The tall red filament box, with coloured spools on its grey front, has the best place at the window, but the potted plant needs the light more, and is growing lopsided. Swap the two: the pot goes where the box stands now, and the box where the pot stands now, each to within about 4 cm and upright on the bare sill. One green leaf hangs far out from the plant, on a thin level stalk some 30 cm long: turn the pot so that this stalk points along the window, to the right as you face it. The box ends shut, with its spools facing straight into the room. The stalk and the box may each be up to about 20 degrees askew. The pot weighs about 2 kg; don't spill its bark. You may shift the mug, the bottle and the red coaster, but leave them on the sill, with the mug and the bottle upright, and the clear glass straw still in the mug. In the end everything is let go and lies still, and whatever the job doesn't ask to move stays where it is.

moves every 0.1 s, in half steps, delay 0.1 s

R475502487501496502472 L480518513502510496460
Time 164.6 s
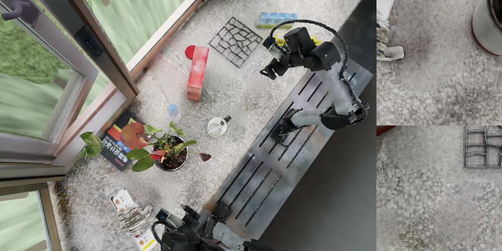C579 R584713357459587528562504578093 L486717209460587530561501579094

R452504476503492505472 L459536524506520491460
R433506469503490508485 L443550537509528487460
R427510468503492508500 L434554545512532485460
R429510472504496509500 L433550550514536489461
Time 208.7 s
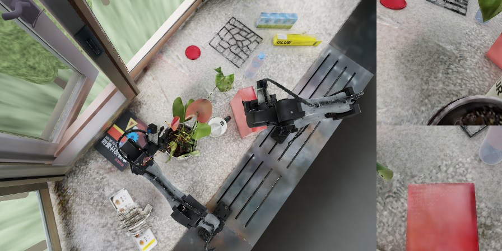C579 R571725321477574563596507528092 L478744293550538578586473457033

R495516492493498493500 L492512505
R495516492491498494500 L492512505
R492516491492498495500 L493512504
R493512493492498495500 L495514503
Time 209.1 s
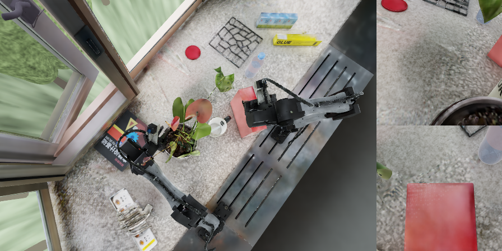C579 R571726321478576562596505529092 L478743293550538578587476456033

R494508494 L497516502
R495504496 L498514501
R496500498 L497508499
R497498499
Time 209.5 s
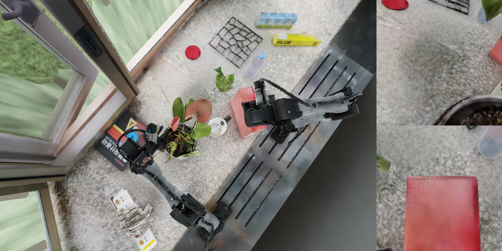C579 R570728320479578559596504529092 L477745294550538578587475457033

hold
hold
hold
hold
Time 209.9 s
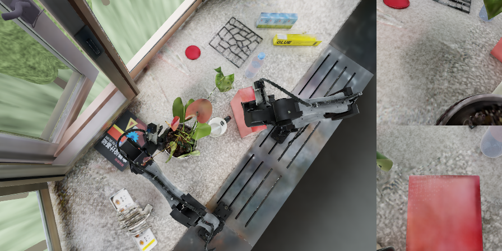C579 R570727320478578559596504529092 L477745294549539578587476457033

R516486521500496500500 L483498492
R534472542497490499500 L467496486500498500500
R535472539498490501500 L467498486
R543468541497482499500 L471502462501492497500
R545474540497476495500 L474502445502488499500
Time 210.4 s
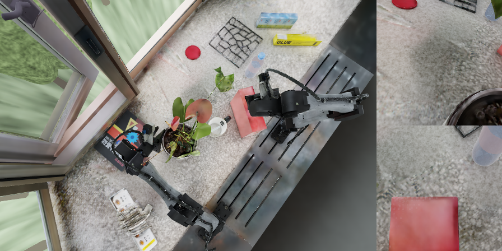C579 R575723327476578558595506531092 L471745292547539579588478459033

R533486533496480493500 L485500450502490499500
R532488532497478495500 L484482439506486506500
R528490529496476493500 L487462432512482516500
R526492529497478495500 L492458436514484517500
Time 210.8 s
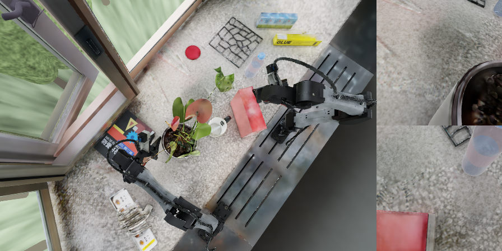C579 R582719335475579556593505536092 L468750283542540581590473467033

R526492529497478495500 L486464430515480519500
R522492526496476498500 L482476428512478519500
R518492524497478499500 L491490430510480515500
R516490525496476500500 L496498431509480518500
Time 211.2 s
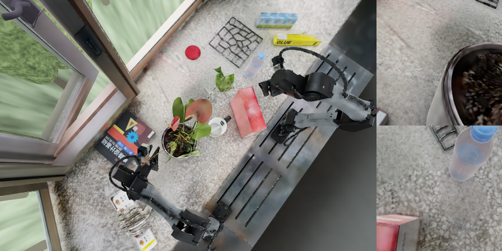C579 R588717342475581553592503539092 L465749270530539587595480476033

R515488526497474502500 L503506431509480521500
R509490521498476504500 L510506446506486517500
R506484520499474506500 L516514454506488520500
R507482522499474506500 L525524460505490523500
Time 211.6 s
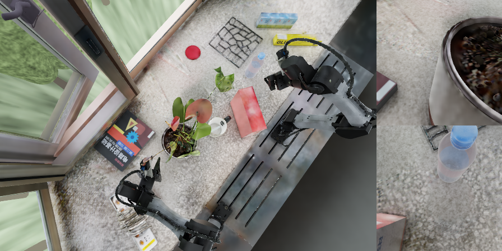C579 R593717346473583549589502545092 L465753261520539590598486485033

R505482523500478507500 L531526463503492519500
R503482524502478506500 L535528470503494519500
R502486525502476506500 L537530476502496522500
R504484528502478506500 L545536478503496519500
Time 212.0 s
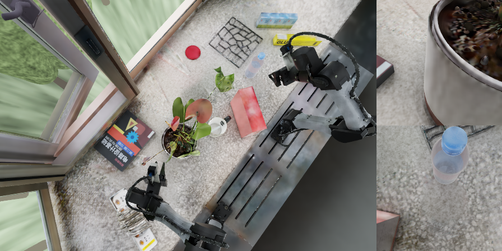C579 R598715351471584547587503549092 L472761256515541590599490488033

R505486530500478504500 L550538485502498518500
R501486528500476504500 L546532494504500517500
R502488525499478506500 L544526498504502514500
R499490517499478506500 L540518503506502513500
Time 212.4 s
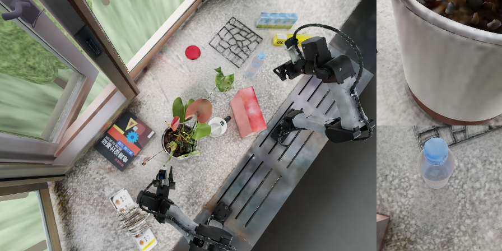C579 R602714357470584545585503553092 L480769252513543590599493489033

R493492507499482506500 L527504504505502511500
R487494499500484504500 L522500505504502509500
R487496494500488504500 L520498506505502508500
R488498496500492504500 L527504504503502505500
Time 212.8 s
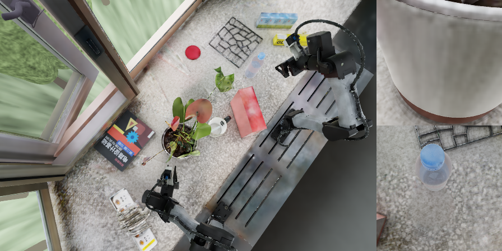C579 R603713359467584543582503557092 L483772253513542590599496488033

R490496495500494504500 L528506503
R491498497499496506500 L525502505
R491496497500496504500 L524500504503502505500
R493498497 L524500504
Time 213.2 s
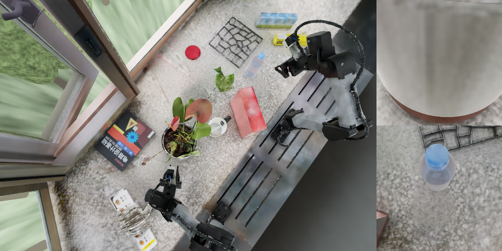C579 R602713358465584542581504559092 L486775253514542589599496487033

R497498499 L521498503505502504500
L518496503
L514494503
L513492501
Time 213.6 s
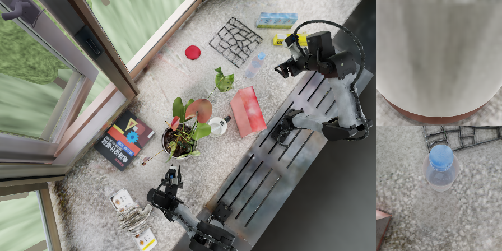C579 R601713358464584542580505559092 L487775253514542590599497486033

L513492501
L514494500
L514494500
L512494500
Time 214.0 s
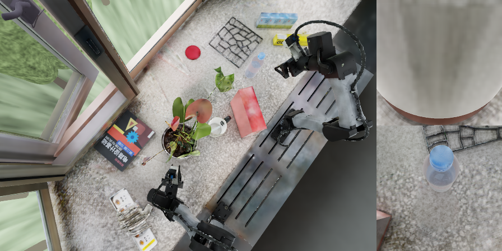C579 R601713358464583542580504560092 L488775253514542590599497486033

L506492501
L503494501
hold
hold
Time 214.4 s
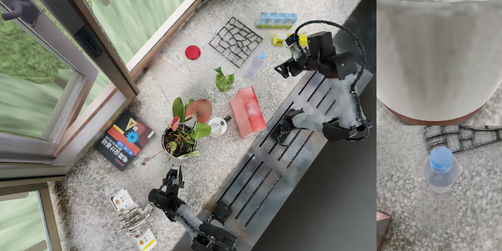C579 R601713358464583543580504560092 L489774253513541590599498486033

hold
hold
L501500513500500500540
L502500525500500500540
L499500536500500500540
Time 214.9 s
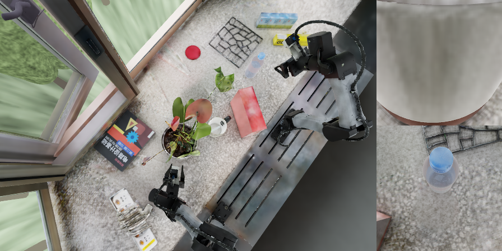C579 R601713358464583542580504560092 L490774255515540590599498485072

L493504538497498499521
L487508539497496499512
L484510541496494500500
L480504546497494502500
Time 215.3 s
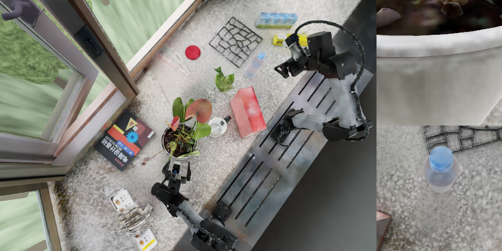C579 R601713358464583542580504560092 L492774260517540590598496483092

L479500549498494504500
L485498562
L494496575
L501494587504504502500
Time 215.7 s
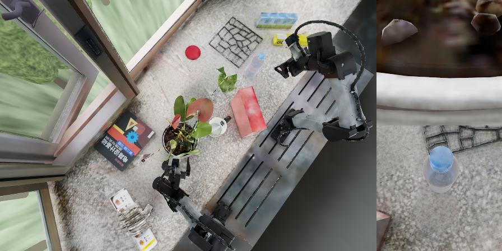C579 R601713358464583542580504560092 L491775267514543589599497486093

L503494593
L502496596
L499496598502500503500
L499496598
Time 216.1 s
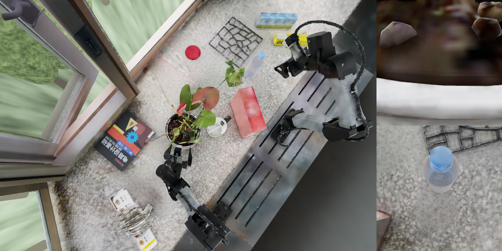C579 R601713358464583542580504560092 L494775280518542589598496481093

L497496599502498503500
L497496599503498505500
L499498598503498505500
L500498600503496505500
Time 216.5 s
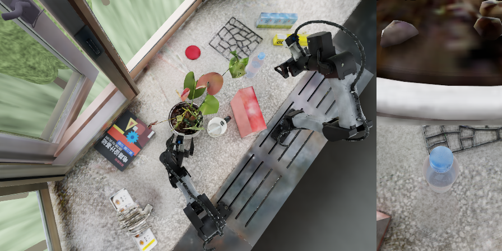C579 R601713358464583542580504560092 L497775293521543588598495479093

L503496600505496504500
L504496602505496504500
L505498601505496504500
L505496601503498505500
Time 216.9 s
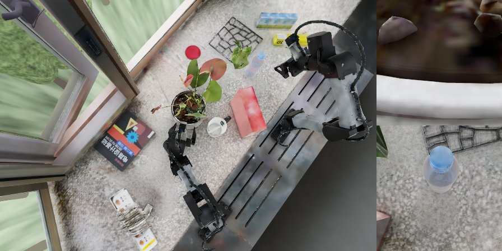C579 R601713358464583542580504560092 L500775306522543588597496478093

L507498600503498505500
L509498599
L512500597
L515502597502498503500
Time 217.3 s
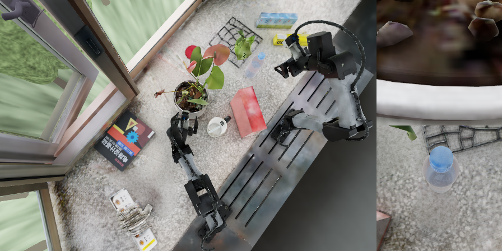C579 R601713358464583542580504560092 L502775320522543588597497477093

L518504598
L518506595
L518508588501498502500
L513510568
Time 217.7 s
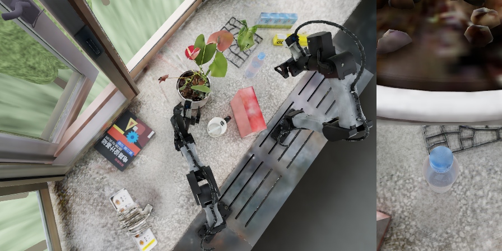C579 R601713358464583542580504560092 L506774333523542588597497476093

L511510557
L509512551499498503500
L508514550
L509514547
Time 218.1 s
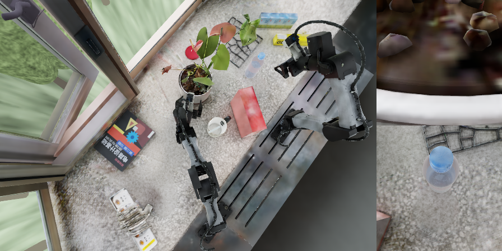C579 R601713358464583542580504560092 L508774339523542588597497475093

L507514536
L506514532
L506516532
L505516534
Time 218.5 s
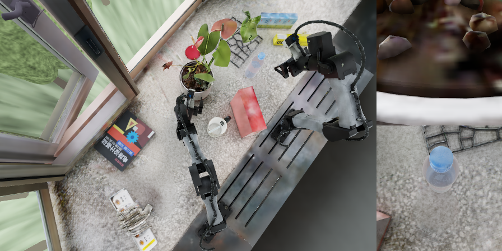C579 R601713358464583542580504560092 L508774342523542588597497476093

L507514536501500502500
L508514535
L507516529
L505516523
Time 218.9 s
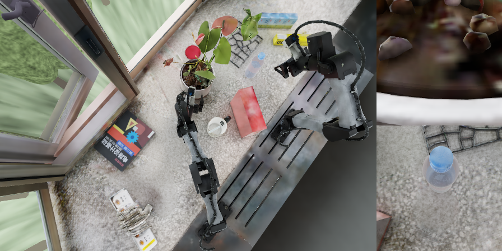C579 R601713358464583542580504560092 L509774345524542587597497475093

L505516518
L504516517
L504516517
L504516517
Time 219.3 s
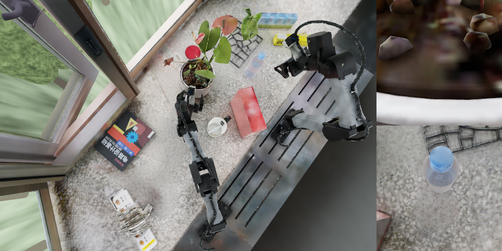C579 R601713358464583542580504560092 L509774346524542587597497475093

L504516514
L503514508
L500512504
L500510500
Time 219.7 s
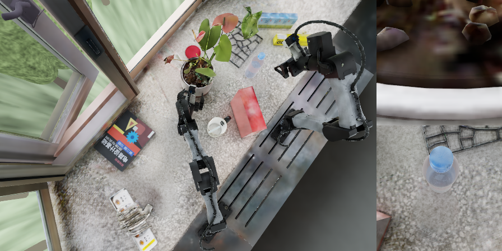C579 R601713358464583542580504560092 L510775348523542588597498475093

L500508500
L499506498
L499506498
L499506498
L499506498
L499506498
L499506498
L499504498
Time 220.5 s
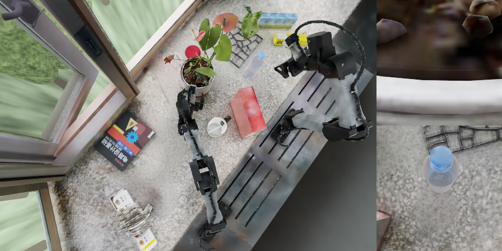C579 R601713358464583542580504560092 L510777348523542588597498476093

L499494498
L499484498
L499484498
L499484498
L493478478
L487472458
